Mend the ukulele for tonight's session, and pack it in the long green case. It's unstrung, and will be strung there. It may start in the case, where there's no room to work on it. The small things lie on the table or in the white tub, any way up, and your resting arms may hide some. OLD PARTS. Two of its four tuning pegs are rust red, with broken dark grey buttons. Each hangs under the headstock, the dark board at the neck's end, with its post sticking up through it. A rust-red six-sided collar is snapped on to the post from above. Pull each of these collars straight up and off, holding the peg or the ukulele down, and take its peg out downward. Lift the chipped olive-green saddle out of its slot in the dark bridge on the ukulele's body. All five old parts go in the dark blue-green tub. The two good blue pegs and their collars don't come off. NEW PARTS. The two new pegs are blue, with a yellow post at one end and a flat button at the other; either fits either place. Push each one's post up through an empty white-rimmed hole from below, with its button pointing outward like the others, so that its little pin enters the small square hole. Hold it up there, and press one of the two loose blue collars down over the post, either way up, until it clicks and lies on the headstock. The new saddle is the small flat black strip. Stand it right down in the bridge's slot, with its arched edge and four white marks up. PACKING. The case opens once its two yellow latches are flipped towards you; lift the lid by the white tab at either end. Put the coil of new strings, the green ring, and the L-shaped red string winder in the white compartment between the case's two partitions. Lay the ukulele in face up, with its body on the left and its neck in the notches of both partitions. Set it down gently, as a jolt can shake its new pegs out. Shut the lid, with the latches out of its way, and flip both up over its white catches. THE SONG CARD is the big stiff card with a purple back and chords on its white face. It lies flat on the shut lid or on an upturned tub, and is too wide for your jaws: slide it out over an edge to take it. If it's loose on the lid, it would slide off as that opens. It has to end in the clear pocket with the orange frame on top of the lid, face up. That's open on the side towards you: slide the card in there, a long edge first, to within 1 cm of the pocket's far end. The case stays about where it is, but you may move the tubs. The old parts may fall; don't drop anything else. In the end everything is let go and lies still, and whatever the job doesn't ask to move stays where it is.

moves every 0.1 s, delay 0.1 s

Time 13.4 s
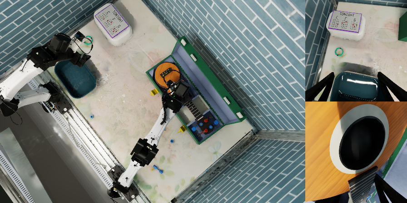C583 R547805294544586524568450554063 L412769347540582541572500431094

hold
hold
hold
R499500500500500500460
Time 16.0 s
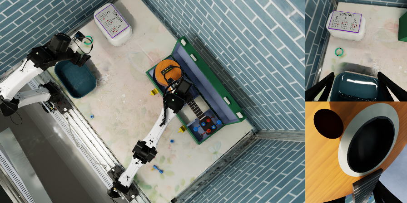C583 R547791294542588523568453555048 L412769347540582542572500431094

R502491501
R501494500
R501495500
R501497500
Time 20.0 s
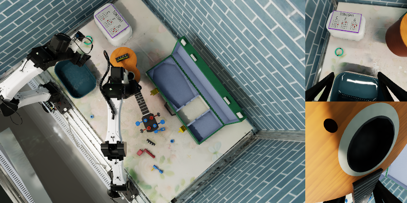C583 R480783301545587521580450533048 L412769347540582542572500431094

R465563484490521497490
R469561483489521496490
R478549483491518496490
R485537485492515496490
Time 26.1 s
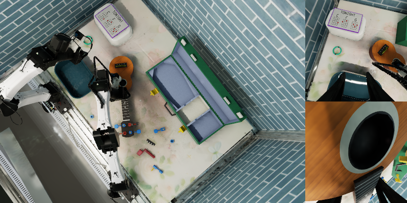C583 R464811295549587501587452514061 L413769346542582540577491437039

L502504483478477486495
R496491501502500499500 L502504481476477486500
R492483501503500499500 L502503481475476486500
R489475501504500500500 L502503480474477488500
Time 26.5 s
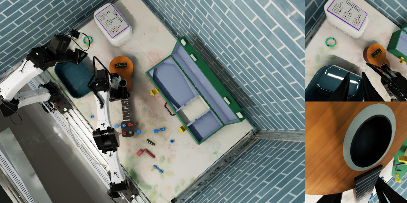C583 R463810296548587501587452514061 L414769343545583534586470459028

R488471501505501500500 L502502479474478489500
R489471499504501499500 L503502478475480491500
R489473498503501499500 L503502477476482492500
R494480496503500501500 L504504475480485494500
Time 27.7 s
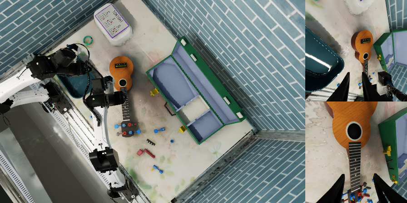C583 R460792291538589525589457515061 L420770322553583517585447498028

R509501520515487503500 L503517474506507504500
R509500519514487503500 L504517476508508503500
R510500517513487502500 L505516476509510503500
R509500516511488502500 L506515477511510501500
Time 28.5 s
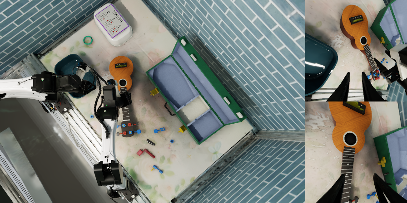C583 R466790294525585547587459527061 L425775302558580513579449466028

R506508508501490503500 L510513478513513497500
R506508507499492504500 L511512478514513497500
R505509506497493505500 L512512479514513497500
R505509505494494506500 L513512479515514497500
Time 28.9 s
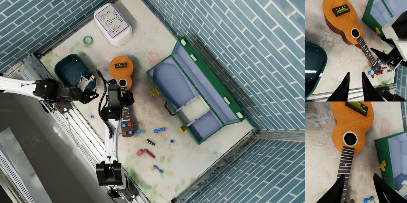C583 R468791295520586548586462533061 L428777292564576510569449449028

R504510506492494507500 L514513479516514498500
R503516504489496508500 L514513479517514498500
R502524499485497509500 L514512478517514498500
R501528496483498509500 L513512479517513498500
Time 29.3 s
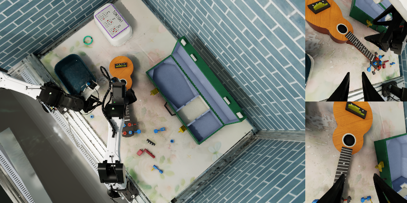C583 R470788296513589545587468538061 L433779283568573508557453433028

R500526495483499510500 L513512479518513498500
R500525493483500509500 L514512479518512498500
R499524492483501509500 L515512479518512498500
R498525491483503508500 L517510480518512499500
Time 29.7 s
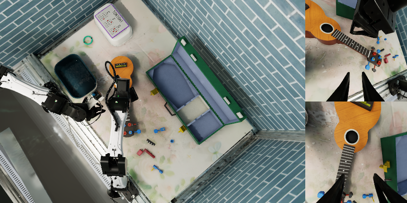C583 R470789296506594533589480541061 L437782274571571506545462419028

R498525490483504507500 L519507479518512498500
R497525489483506506500 L521503478517511498500
R498524489484507506500 L523500476516511497500
R497524488485508505500 L524501477515510498500
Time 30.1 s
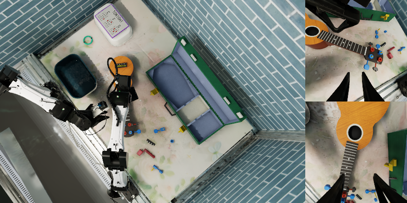C583 R469790294503598522591488540061 L442786266571571507534474410028

R496524488486508504500 L524503478515510499500
R495523488487509503500 L523505478514509500500
R495523489489510503500 L522506478514509500500
R494523490490510502500 L522507478513509500500
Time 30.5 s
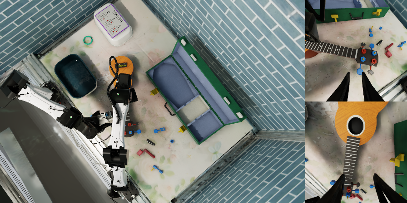C583 R469791290502599513594494533061 L449788258571570507525484404028

R492523491491510501500 L522508478512508501500
R492524491492509501500 L521509479511507501500
R493525490492509500500 L520509479510507501500
R495525489493509500500 L517509482510506501500
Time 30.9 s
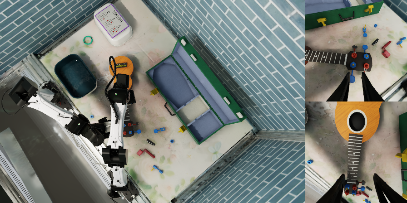C583 R466792288502600509597496525061 L456790251570571506517492402028

R496522491495509499500 L515509484509506501500
R497517494497507499500 L511508487508505500500
R498511498499506499500 L508507491507504500500
R500507500500504499500 L504506494506502500500
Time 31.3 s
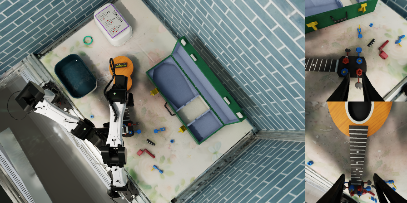C583 R464796285502600503598497518061 L461792246570571506512496401028

R501507501 L502505496505501500500
R502508500 L501504498505501500500
R502509500 L500505499505501500500
R501509500 L500505499505501500500
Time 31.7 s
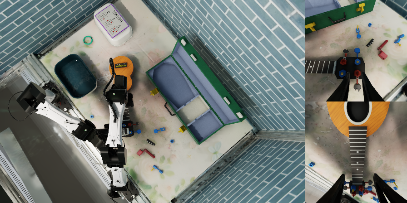C583 R464796285503600504599497516061 L462792245570571505511497401028

R501508500 L500504499505500500500
R501506500 L500504500504500500500
R501504500 L500502501
R500503500 L499501502
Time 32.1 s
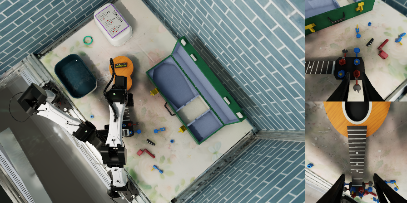C583 R464798285503600504599496515061 L462793244570571507510500400028

R500502500
R500502499
hold
hold
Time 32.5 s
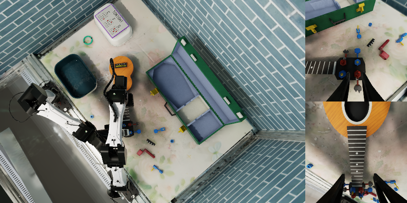C583 R465798285503600504599496515061 L462793244571570508510501401028

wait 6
R500510500 L500507500
R499516501 L500511499
R499520502500501500500 L500514498500501501500
R499514505 L500511498
R498513506 L500511498
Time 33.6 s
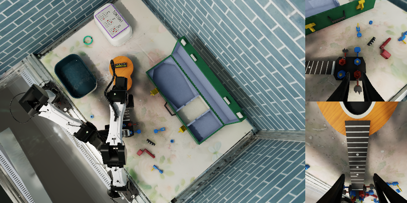C583 R464802284503600502599496515061 L462795244570571509510502401027

R498512506 L499511499
R498514504 L498513499
R498514504 L498513499500502500500
R499514504500501500500 L498512498
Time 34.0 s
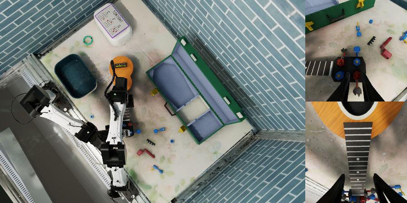C583 R464804284503600503599496515061 L462797244570571508510502401027

R499514504 L499511499
R499514503 L499510499
R499513502 L499508499
R499510501 L498507500
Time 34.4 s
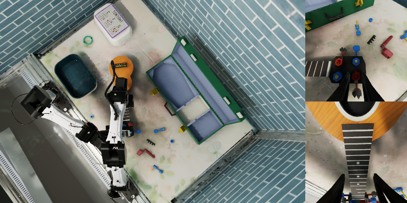C583 R464806285504600504599496514061 L462799244570571508509502400027

R499509501 L498506500
R499508501 L498506500
R499507501 L498505500
R499506500 L498506500
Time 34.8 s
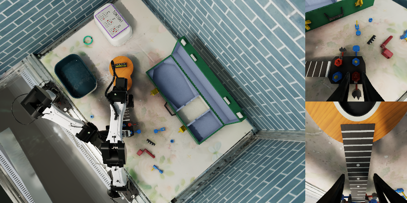C583 R464807285504600504599496514061 L462799243571570508509502400027

R499504500 L498505500
L499503499
L500501499
R500500500500501500460 L500500499499501500472
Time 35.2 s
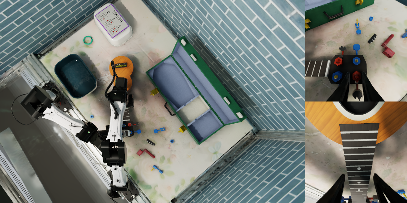C583 R464809285504600503599496514061 L462800244570570508509502400027

R500500500500501500460 L499501499499501501472
R500500500500500500460 L499501500499501501484
R500500500500500500465 L499501500499500501484
R500500500500500500465 L499501500499500501484
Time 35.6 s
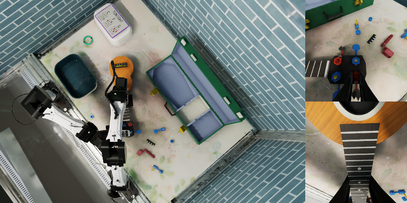C583 R464809285504600503599496514036 L462800243571570507508502400016

R500500500500500500465
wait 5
L499497500
L499493500
L499489500
L500485500
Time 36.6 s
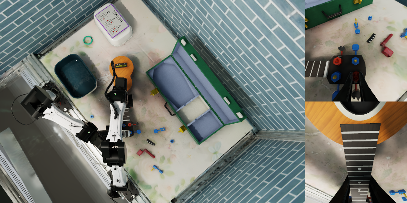C583 R464809285504600503599496514036 L462800243570571506508501400016

L500481500
L501476500
L502469500
L504462501500499497490
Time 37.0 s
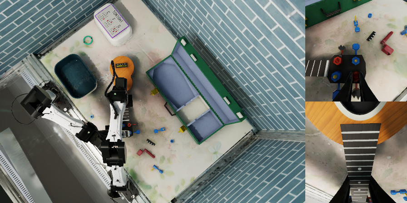C583 R463809285503600503599496512036 L460800243568573506507502400016

L495459510500504495490
L485457518500509493490
R502500500 L470460530500515490490
L463472538502519490490
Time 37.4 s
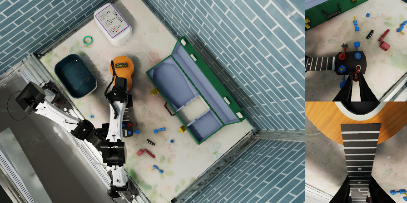C583 R463809285504600503599496513036 L455795246567574502500502400016

L461483542503521490490
L463484541503522488490
L466482542502521486490
L467482542501520485490
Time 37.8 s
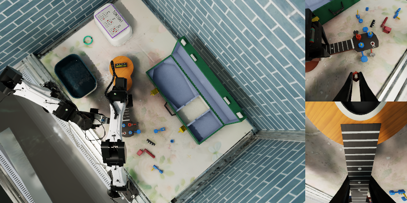C583 R464809285504600503599496514036 L438793263569572490482503402016

L468484544502517485490
L467489545503514487490
L465496546506509491490
L463501546507505495490
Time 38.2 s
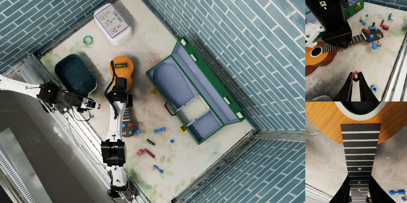C583 R464809285504600503599496514036 L426790281577561482474504403016

L461506544507500500490
L460509543506496503490
L459512537503493507490
L460512532500490509490
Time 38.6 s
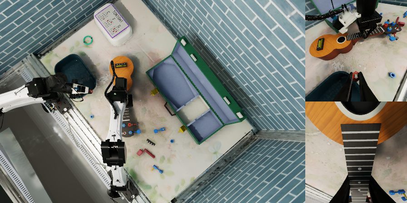C583 R464809285504600503599496514036 L415791301580560496488509401016

L465509524497491509490
L470502520497492507490
L479496514497495505490
L485494510497498503490
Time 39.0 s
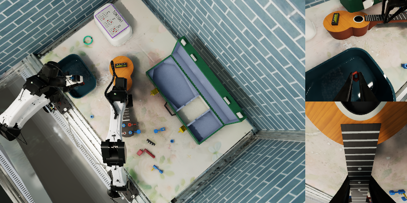C583 R464809285504600503599496514036 L403797312572569507508501400016

L494492503
L499490501502503499490
L502489500504504498490
L503488502504503498490
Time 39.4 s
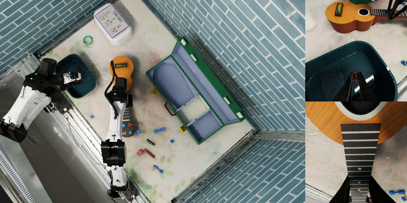C583 R464809285504600503599496514036 L400798313569572505511497401016

L503488502504503498490
L503488503504502498490
L503490503503501498490
L502494501
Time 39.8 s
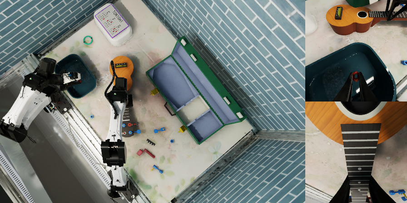C583 R464809285504600503599496514036 L400796313570571506509499400016

L501497500
hold
hold
hold
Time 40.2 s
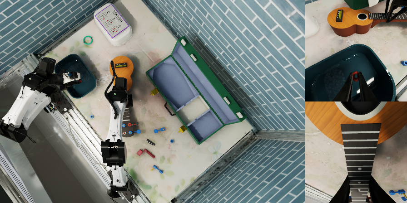C583 R464809285504600503599496514036 L400795313571570506509500400016

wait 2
L500500500500500500514
L500500500500500500512
L500500500500500500510
hold
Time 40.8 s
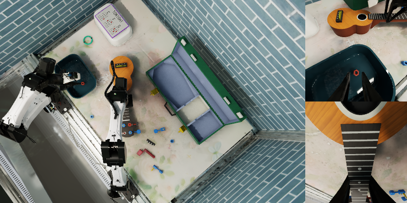C583 R464809285504600503599496514036 L400795313571570506509500400027

hold
hold
L506497492503506501500
L512495484506513501500
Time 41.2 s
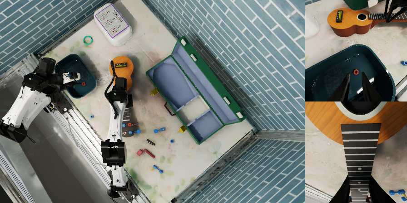C583 R464809285504600503599496514036 L401795313571570506507500400027

L518492476509519501500
L520491477511518501500
L524490475512517500500
L527488476513515499500
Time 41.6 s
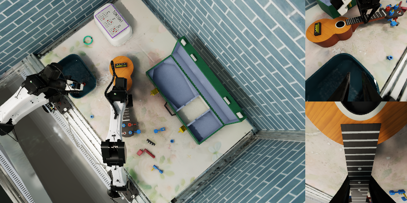C583 R464809285504600503599496514036 L406792301570570488478506403027

L531487478512511497500
L535487480511507495500
L539488479510502494500
L543486477509499493500
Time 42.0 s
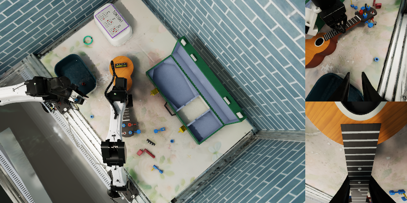C583 R464809285504600503599496514036 L412791286564573475452513413027

L546483477507494490500
L550480477505490488500
L551480476503487487500
L553478475501485487500
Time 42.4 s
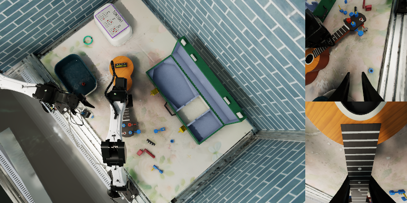C583 R464809285504600503599496514036 L421791273561575475444518419027

L555478476498482487500
L555478476496480487500
L556480478494478487500
L556483479493477488500
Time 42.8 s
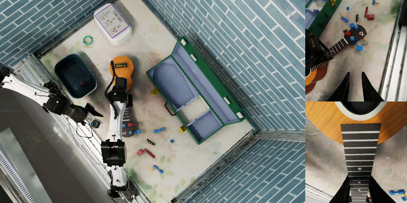C583 R464809285504600503599496514036 L433789262564574480451520415027

L557486484491475490500
L557488487489474491500
L558491493488472493500
L556495497488471494500
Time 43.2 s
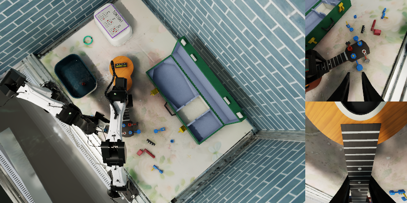C583 R464809285504600503599496514036 L448789253569571487467515407027

L553500504488470496500
L548504511489469498500
L538509518493472499500
L528513523497476501500
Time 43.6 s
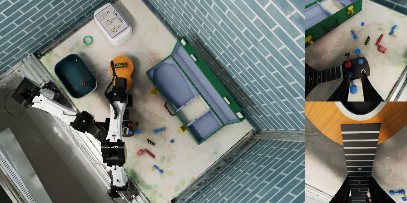C583 R464809285504600503599496514036 L463790249570571494489502401027

L515512522500483501500
L508509520502487500500
L505504517503491498500
L506502516504492498500
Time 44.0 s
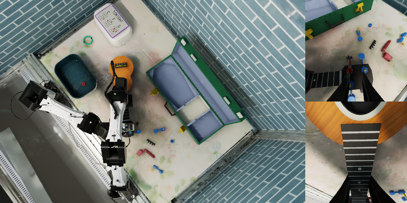C583 R464809285504600503599496514036 L467793250569573499501498400027

L506502515504493498500
L506502515504493498500
L505501513504494498500
L504500510503496498500
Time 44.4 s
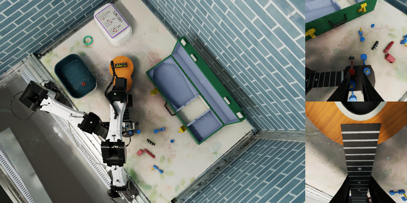C583 R464809285504600503599496514036 L468793252569572503505499400027

L503499505502498498500
L502499502
hold
hold
